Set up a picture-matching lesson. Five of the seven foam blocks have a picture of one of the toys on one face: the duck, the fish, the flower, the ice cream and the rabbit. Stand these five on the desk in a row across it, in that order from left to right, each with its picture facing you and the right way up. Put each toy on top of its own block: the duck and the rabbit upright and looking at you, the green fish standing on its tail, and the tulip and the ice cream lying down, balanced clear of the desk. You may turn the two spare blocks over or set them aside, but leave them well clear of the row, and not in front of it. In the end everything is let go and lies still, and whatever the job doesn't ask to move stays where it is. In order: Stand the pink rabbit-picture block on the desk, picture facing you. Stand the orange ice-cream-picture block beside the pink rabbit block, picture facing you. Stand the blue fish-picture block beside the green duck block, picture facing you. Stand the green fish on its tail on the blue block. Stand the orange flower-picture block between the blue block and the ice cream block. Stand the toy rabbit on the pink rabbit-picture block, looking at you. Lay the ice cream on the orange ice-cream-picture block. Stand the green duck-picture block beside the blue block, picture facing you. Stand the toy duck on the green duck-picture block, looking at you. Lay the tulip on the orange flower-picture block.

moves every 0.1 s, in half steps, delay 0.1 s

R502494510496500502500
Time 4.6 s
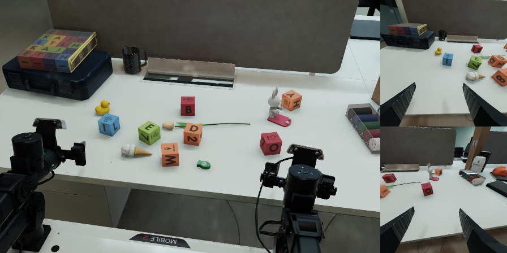C538 R566665417525525594597503474088 L414666444518529594598496483088

R503486520490500502500
R506470550487502519500
R507462574483504533500
R508468588470510551490
R508480590459514562490
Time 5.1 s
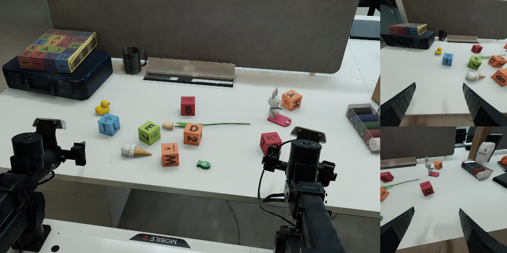C538 R568662427521544587595512471086 L414666444518529594598496483088

R506496580449520568494
R501508568445522571500
R501510562443528569500
R499512558441532567500
R498512552439536565500
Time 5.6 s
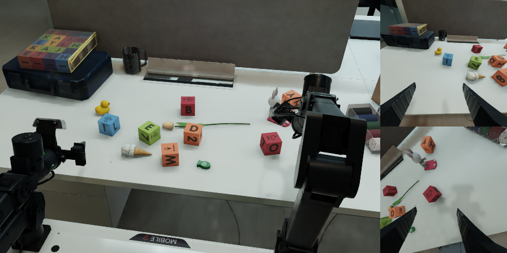C538 R570659448502580559573540444079 L414666444518529594598496483088

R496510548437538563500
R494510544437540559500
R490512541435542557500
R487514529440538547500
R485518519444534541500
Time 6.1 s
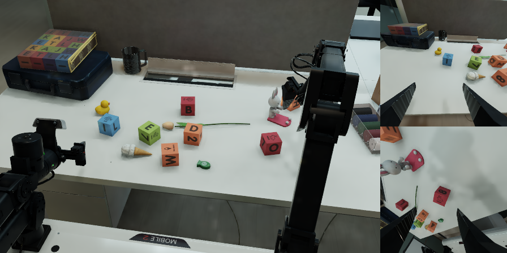C538 R572662465474594522532530410079 L414666444518529594598496483088

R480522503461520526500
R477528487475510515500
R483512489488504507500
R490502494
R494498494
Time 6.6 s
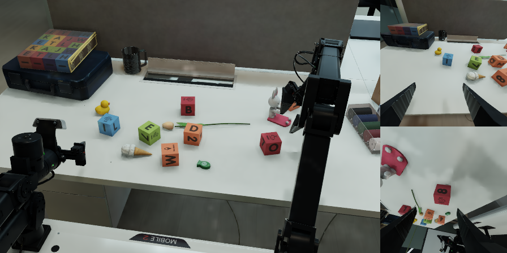C538 R570667468462592506517514402079 L414666444518529594598496483088

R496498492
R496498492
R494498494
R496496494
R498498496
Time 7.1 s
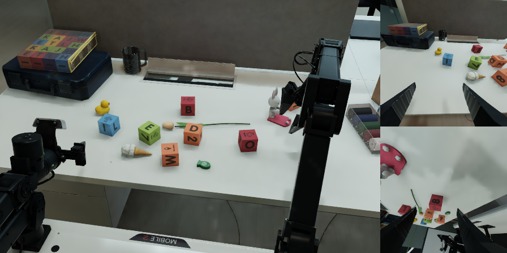C538 R569667467461592505517513402079 L414666444518529594598496483088

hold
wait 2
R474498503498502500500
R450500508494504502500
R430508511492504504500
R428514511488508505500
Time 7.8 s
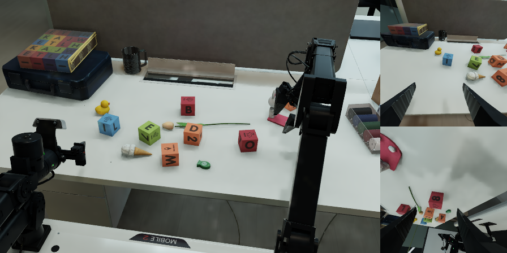C538 R563667468460592503516510402079 L414666444518529594598496483088

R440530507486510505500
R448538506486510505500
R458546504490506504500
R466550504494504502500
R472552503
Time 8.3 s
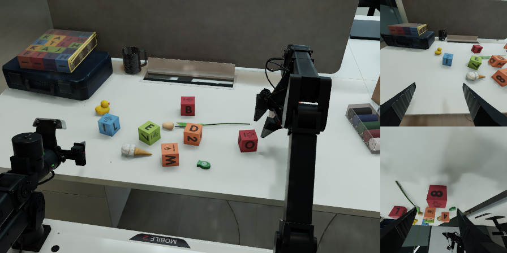C538 R549674469457590496511501401079 L414666444518529594598496483088

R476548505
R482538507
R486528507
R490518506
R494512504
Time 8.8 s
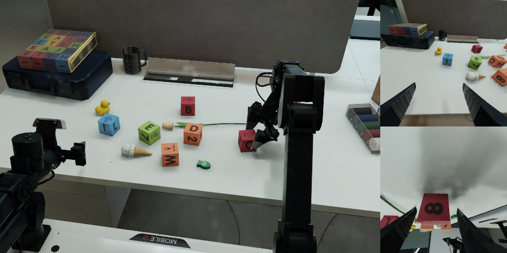C538 R544685468457590495511499401079 L414666444518529594598496483088

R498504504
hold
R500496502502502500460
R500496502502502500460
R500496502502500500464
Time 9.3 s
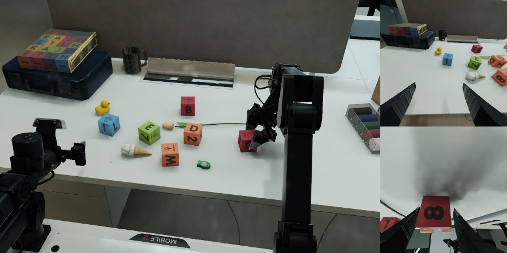C538 R544686469457590495510500401055 L414666444518529594598496483088

R500496502502500500483
R500498500500500500486
R500498500500500500486
R500500500500500500486
R500484500
R500468500
R500454498
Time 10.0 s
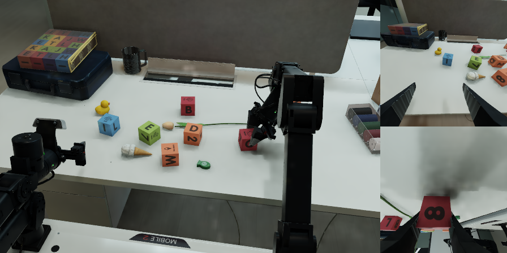C538 R544684470457590497510501401043 L414666444518529594598496483088

R500450496
R500470494
R500488494
hold
hold
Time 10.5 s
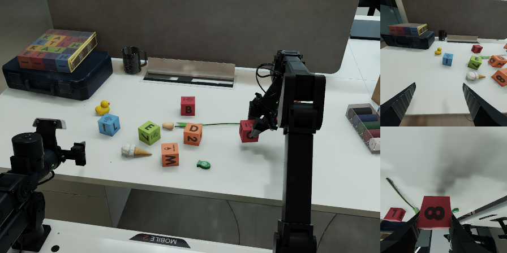C538 R544677469457590497510501401043 L414666444518529594598496483088

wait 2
R502486496508496498490
R506472492514490497490
R523472483539474488490
R539484474561460479490
R551492474575454469490
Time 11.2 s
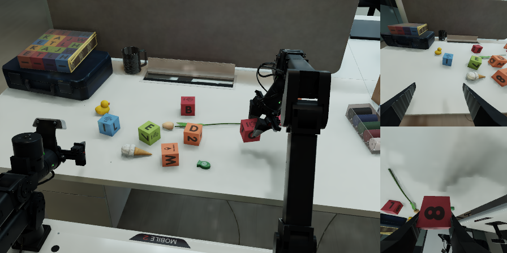C538 R545673464460591504520514403043 L414666444518529594598496483088

R553496482578452464490
R551500484576452456490
R551500484574454451490
R553498482571458443490
R555496481571460439490
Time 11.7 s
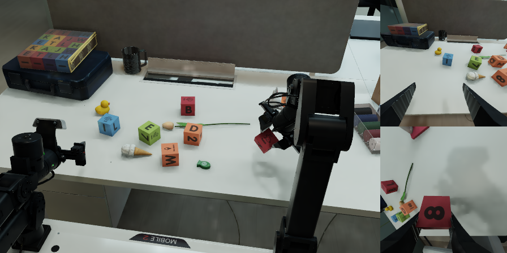C538 R555673453477587543560548436043 L414666444518529594598496483088

R555496481567464433490
R557494479565470429490
R555496479561476423490
R557498477558480421490
R549508482549486428490
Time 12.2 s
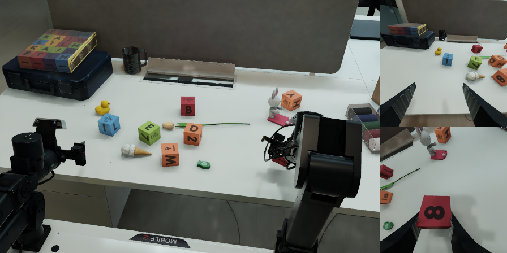C538 R566677443500565576592529476043 L414666444518529594598496483088

R543516486541492436490
R528516499530496459490
R518514505521500477490
R511502512513500487490
R508500508508502494490
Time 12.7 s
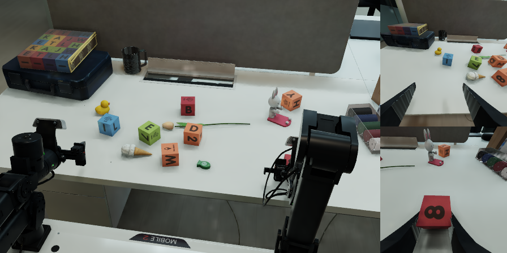C538 R571685440512547588599502486043 L414666444518529594598496483088

R508498504506502496490
R506496502504502496490
R506496500
R506498500
R506496500
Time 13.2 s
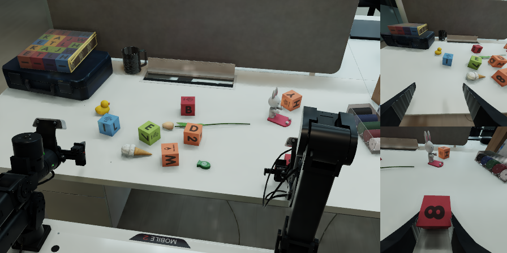C538 R572685441512545589599500486043 L414666444518529594598496483088

R504496500
R504498500
hold
hold
hold
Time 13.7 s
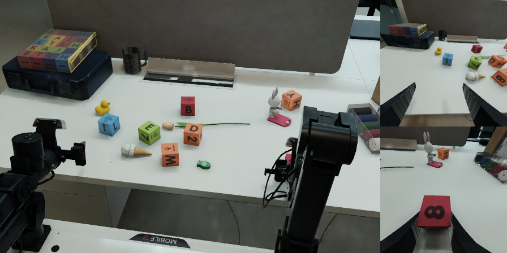C538 R572685441514544589599500485043 L414666444518529594598496483088

hold
hold
R500500500500500500521
R500498500500500500521
R498484494500500500526
R495470486500500500514
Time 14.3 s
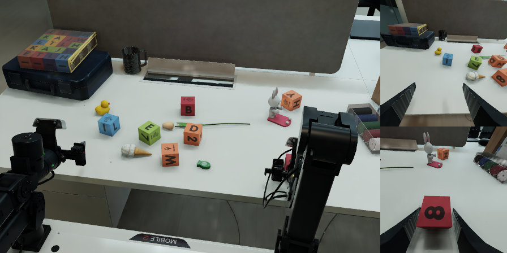C538 R572684441514543589599499485064 L414666444518529594598496483088

R487444479494498500507
R479424477488494501500
R459408482480486497500
R443414483472478493500
R425414487465468490500
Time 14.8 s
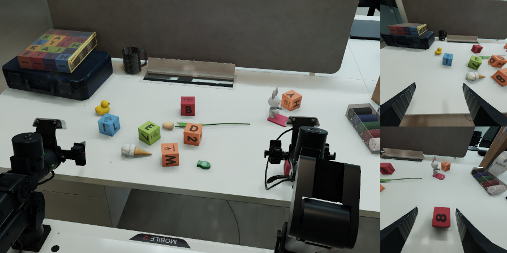C538 R568663439510544589599496491074 L414666444518529594598496483088

R416418492461462484500
R404428496459454480500
R400438497459450476500
R396450499461444470500
R392456501462442468500
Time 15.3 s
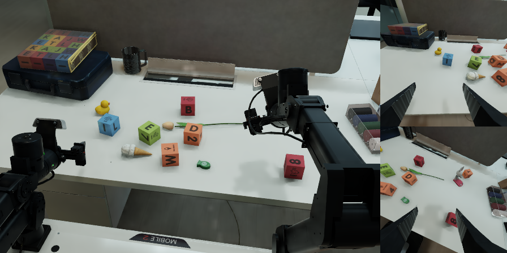C538 R546641441489565575594483529074 L414666444518529594598496483088

R390470503462440466500
R388478503464438464500
R388492503466436460500
R388500503468436459500
R390516503468438459500
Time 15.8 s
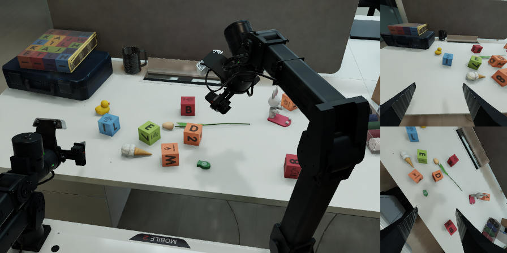C538 R518632446479586547561475575074 L414666444518529594598496483088

R392526503470440457500
R396546503474442459500
R402560501478444463500
R414582500483450469500
R424598500485456473500
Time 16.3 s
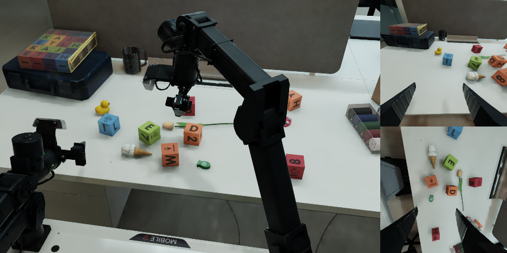C538 R490642452490597522513480597074 L414666444518529594598496483088

R448606500485468477500
R468606499483478479500
R488576499487490485500
R498548494490496490500
R502514492496498496500
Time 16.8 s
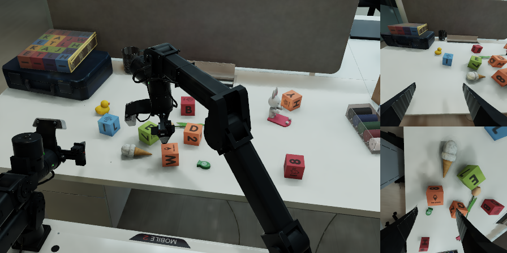C538 R480666453502600510491491599074 L414666444518529594598496483088

R502502492
R504498492
R504494492
R504494492
R504492492
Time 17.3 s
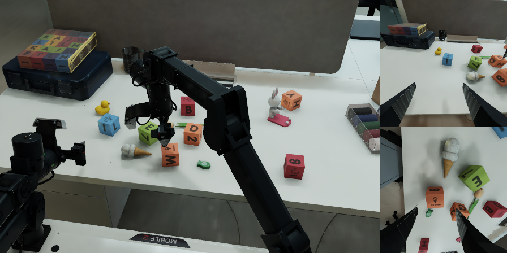C538 R480668453503600509491492599074 L414666444518529594598496483088

R502492492
R502494494
R500496496
hold
hold
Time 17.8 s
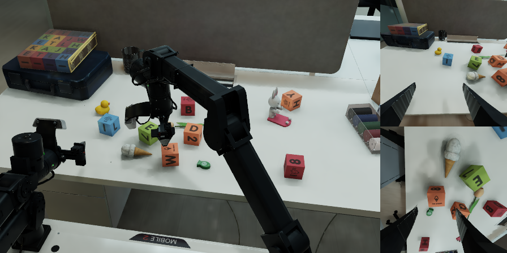C538 R480667452503600508490492599074 L414666444518529594598496483088

hold
R500518500496500498500
R502538498494500496500
R504558500490498494500
R504570504490498492500
R502566506492500492500
R502562504492500492500
R502548502
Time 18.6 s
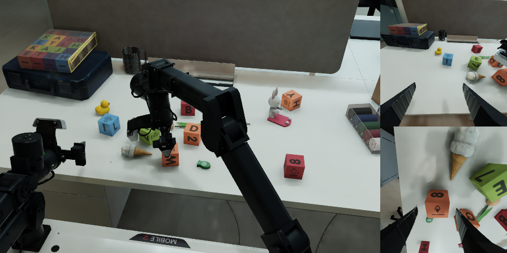C538 R481679452509600501489500599074 L414666444518529594598496483088

R504538502
R502526504
R500516506
R498508506
R500504504
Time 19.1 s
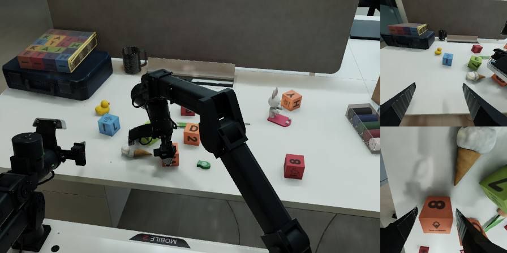C538 R481686452510599499489502599074 L414666444518529594598496483088

R500502502500500502460
R500502502500500502460
R500500502500500502468
R500498504502500500481
R500500502500500500482
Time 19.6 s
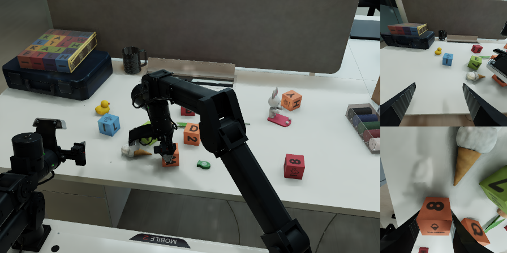C538 R481686452510599500489502599047 L414666444518529594598496483088

R500500502500500500482
R500484500
R502470498
R504460496
R504458494
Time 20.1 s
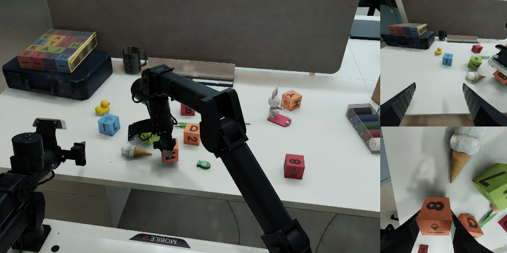C538 R481681453509600501489500599047 L414666444518529594598496483088

R504478494
R504500492
R502510494
R500510496
R500508496
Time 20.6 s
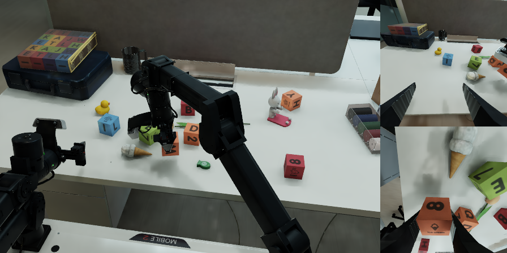C538 R481676453509600501489501599047 L414666444518529594598496483088

R500508498
R498504500
hold
hold
hold
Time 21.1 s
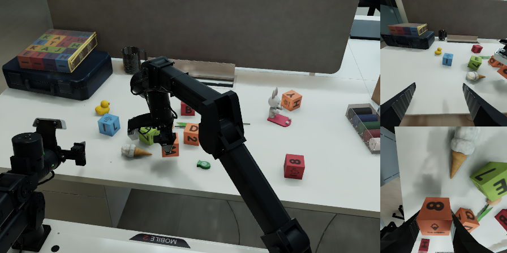C538 R481677452510600500489501599047 L414666444518529594598496483088

hold
R500490500502500502490
R500478500504500504490
R512474501502480500490
R522472503500462498490
R528516503500458496490
R530554505502462496490
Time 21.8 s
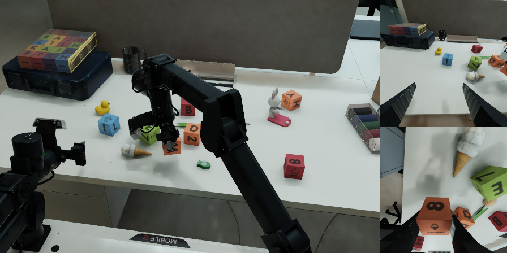C538 R483675452510599500476502597047 L414666444518529594598496483088

R513556511506476500490
R501538516506490504490
R497516512506496504490
R500506508
R500498506
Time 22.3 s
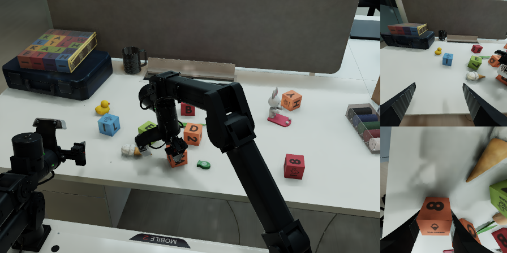C538 R486686452511599501463503593047 L414666444518529594598496483088

R500494506
R500494504
R500494504
R500494504
R500494504
R502494504
R502496502
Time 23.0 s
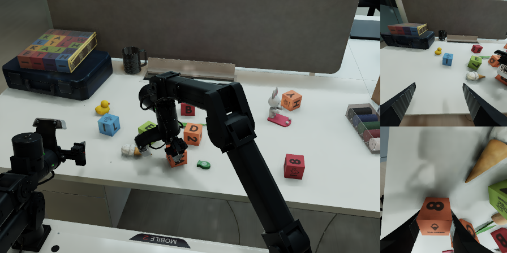C538 R486686452510599502462502593047 L414666444518529594598496483088

hold
hold
hold
R502500500500502500518
R502500500500500500518
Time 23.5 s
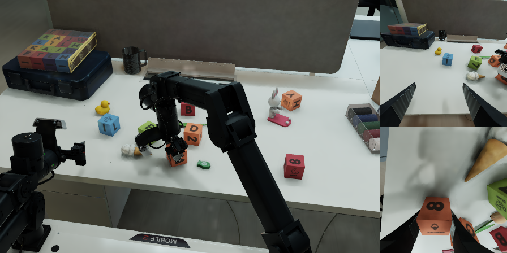C538 R486686452510599503462502593049 L414666444518529594598496483088

R502500502505502484513
R502500502513502469500
R504504496512502463500
R508508492510504465500
R510506498505504478500
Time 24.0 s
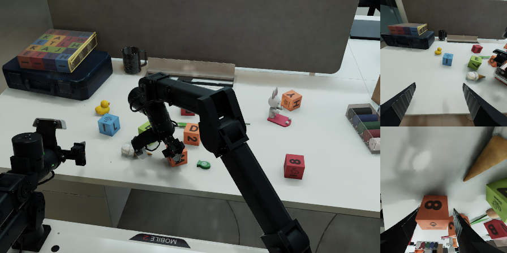C538 R486685453526596510462500592063 L414666444518529594598496483088

R508506500501504488500
R506506498500502496464
R504506496500502496464
R502506498500502498478
R500502498500500498481
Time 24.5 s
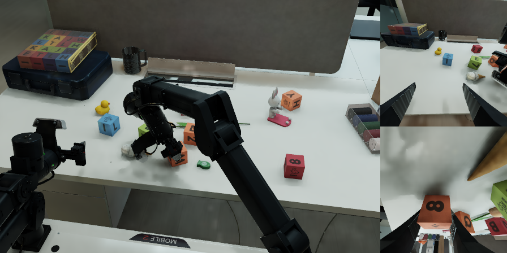C538 R487685453532594512463501593048 L414666444518529594598496483088

R500504500500500498481
R500504500500500498481
R502488498
R502470498
R502456498
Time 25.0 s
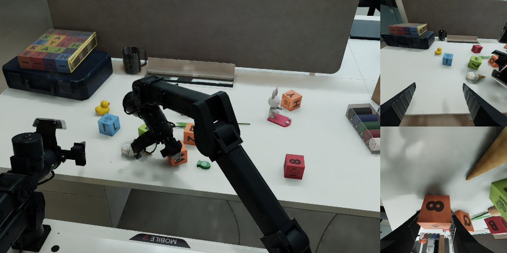C538 R486684453533594512464500593048 L414666444518529594598496483088

R504452496
R504474494
R504492496
R502502498
hold
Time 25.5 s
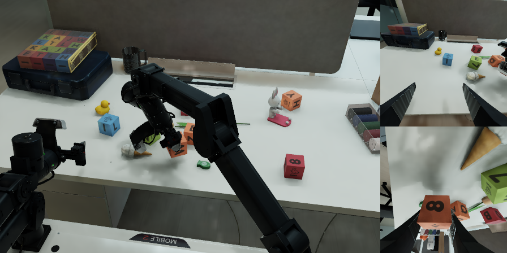C538 R487677453533594512464500593048 L414666444518529594598496483088

hold
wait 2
R502486500502500504490
R504472500506502508490
R524454499521520517490
R542442498531538527490
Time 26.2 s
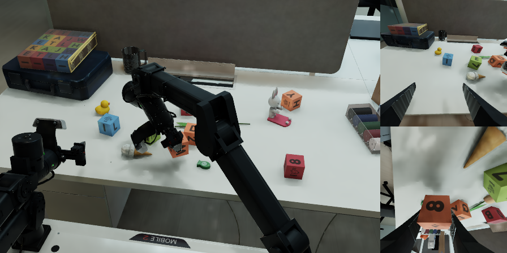C538 R488675452533594513465499594048 L414666444518529594598496483088

R556452501546554538490
R564468505554562546490
R566478507559566553490
R563480511559568557490
R563482513559568559490
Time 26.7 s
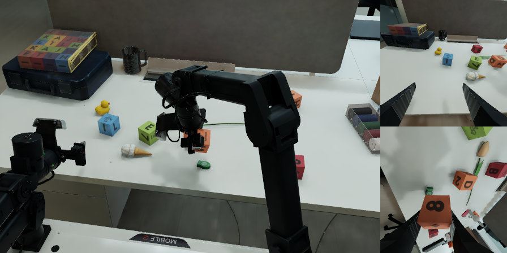C538 R505668448516592535512463592047 L414666444518529594598496483088

R563482511557568561490
R564482509557566563490
R565482511557564565490
R568484509557562567490
R568484509559560567490
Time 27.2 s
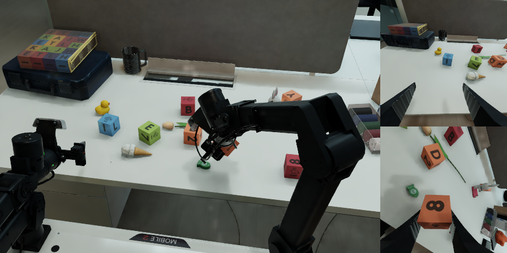C538 R523668445505576565571452551047 L414666444518529594598496483088

R568486509559558569490
R572490507561556569490
R564506507559548563490
R558518507557542557490
R536532508542526542490
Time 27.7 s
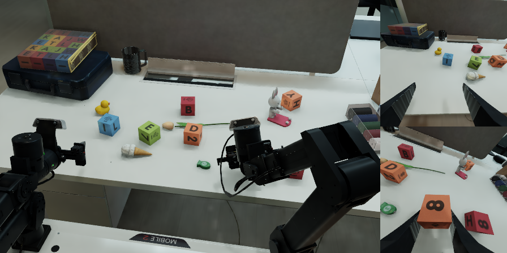C538 R540674443510548587598483498047 L414666444518529594598496483088

R519536511533516526490
R505522512523506515490
R502508510518504509490
R500496510514502507490
R500498506508500504490
